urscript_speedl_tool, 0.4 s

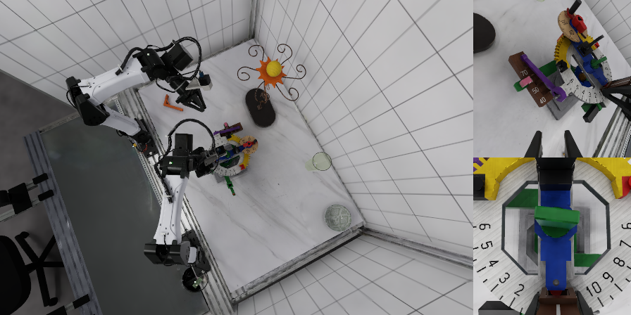R -104 803 125, 45 87 18, 39 -1 -92, 29. L -140 736 332, 61 61 -51, -23 -48 -85, 20. Camera 976, 0 98 17, 100 0 0

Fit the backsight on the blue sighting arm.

speedl(in_tool([0.014, 0.002, 0.006, 0.00, 0.01, 0.00]), a=5) # right
rq_move(255) # right
speedl(in_tool([0.000, 0.000, 0.000, 0.00, 0.00, 0.00]), a=5) # left
rq_move(205) # left
